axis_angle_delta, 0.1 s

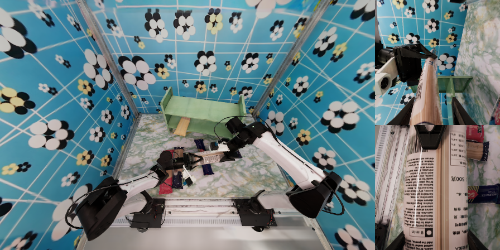R 212 -100 219, -9 49 -87, 99 16 -2, 63. L 187 5 211, 14 -99 -2, -4 1 -100, 45. Camera -45 66 794, 64 1 -77, 0 -100 -1

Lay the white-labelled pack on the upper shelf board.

right position: 0.1 0.1 -0.1; rotation: 0.12 0.99 0.07 0.2; gripper: 4.2
left position: 0.8 -0.1 0.8; rotation: -0.33 -0.60 0.73 2.7; gripper: 0.0
